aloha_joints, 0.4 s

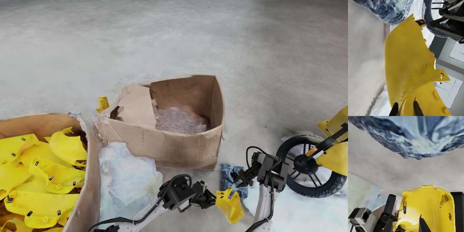R joints -24 166 116 -73 -23 12, 353 -344 156, -29 58 -76, -72 -66 -22, 25. L joints -53 165 74 66 31 -94, 247 -214 167, 6 -93 -36, 31 -32 90, 14. Camera -41 24 1194, 67 4 -74, 6 -100 0
[-0.927, 2.879, 1.291, 1.154, 0.537, -1.634, 0.15, -0.415, 2.900, 2.023, -1.276, -0.409, 0.214, 0.28]

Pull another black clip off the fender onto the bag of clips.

[-0.927, 2.879, 1.291, 1.154, 0.537, -1.634, 0.00, -0.396, 2.879, 1.920, -1.196, -0.423, 0.237, 0.28]
